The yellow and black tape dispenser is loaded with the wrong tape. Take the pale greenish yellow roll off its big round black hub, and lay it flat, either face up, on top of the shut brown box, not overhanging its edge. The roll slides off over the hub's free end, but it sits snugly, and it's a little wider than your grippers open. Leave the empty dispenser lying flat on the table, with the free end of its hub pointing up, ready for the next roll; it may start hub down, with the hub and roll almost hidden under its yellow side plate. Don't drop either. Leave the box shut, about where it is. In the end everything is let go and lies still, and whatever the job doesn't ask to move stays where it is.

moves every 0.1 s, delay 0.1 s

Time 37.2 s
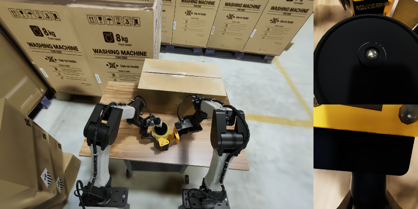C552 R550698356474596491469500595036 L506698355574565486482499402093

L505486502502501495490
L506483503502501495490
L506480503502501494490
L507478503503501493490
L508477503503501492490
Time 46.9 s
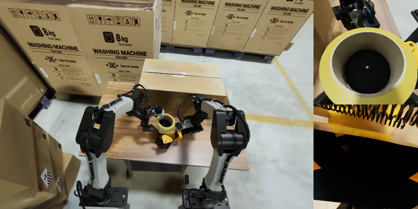C552 R552698356476597491470502596036 L510676356579560486485496401088

R497500502 L499511498494499504490
R497500502 L498512497494499504490
R496499502 L497514497494499505490
R496499501 L497517497494499505490
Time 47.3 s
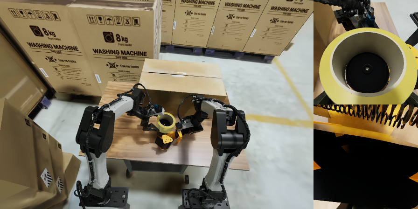C552 R552698356476597491471502596036 L510674356580558485485496401088

R496499501 L497517496494499505490
R496499501 L497517496494499506490
R496499501 L497517496494499506490
R496499501 L497517497494499505490
R496499500 L497517497495500505490
R496499500 L497517497496500505490
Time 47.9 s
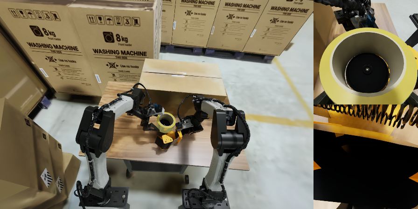C552 R552698356476597491470501595036 L510674356580558485485495401088

R496499500 L497517497496500505490
R496499500 L496516497496500505490
R496498500 L496515497497500505490
R495497500 L496512497497499504490
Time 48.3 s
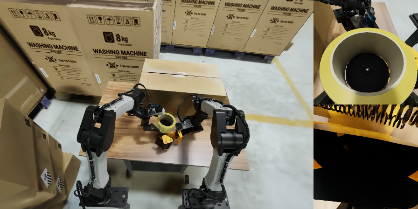C552 R552699356477597491470502595036 L510675356580558484485493401088

R495496501 L496511497498499504490
R495496501 L496510497498499504490
R495496501 L496510497498499504490
R495496501 L496507497498499504490
R495496501 L495504497498499504490
R495496501 L494498498498499504490
R495496501 L494492498498499504490
R495496501 L492485499498499504490
